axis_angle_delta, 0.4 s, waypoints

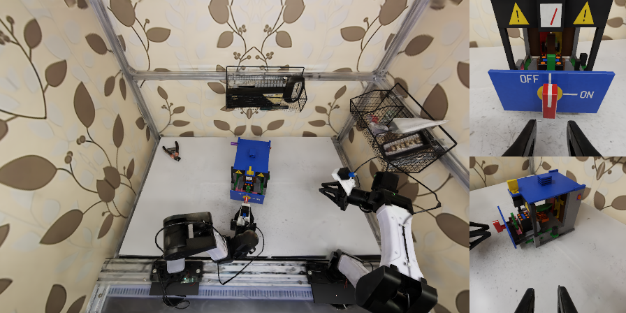R 246 -260 241, 57 70 -43, 77 -63 -1, 20. L 225 32 91, 97 -15 -18, -16 -99 -1, 32. Camera -127 70 889, 63 1 -78, 1 -100 -1

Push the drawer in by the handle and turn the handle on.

right position: 0.0 0.0 0.0; gripper: 2.1
left position: 4.1 -0.5 -0.6; rotation: 0.32 -0.95 -0.05 1.2; gripper: 3.3
